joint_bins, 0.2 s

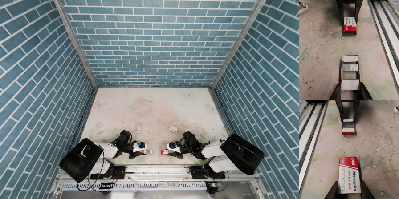R joints 37 81 6 29 -42 -35, 120 -74 16, 0 84 -54, 100 -1 -1, 31. L joints -30 77 7 16 46 44, 121 93 16, -1 -83 -56, -100 1 1, 28. Camera -133 65 884, 63 -1 -77, -1 -100 1

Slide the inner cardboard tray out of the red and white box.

128 128 128 127 128 128 78 128 129 129 128 129 130 76
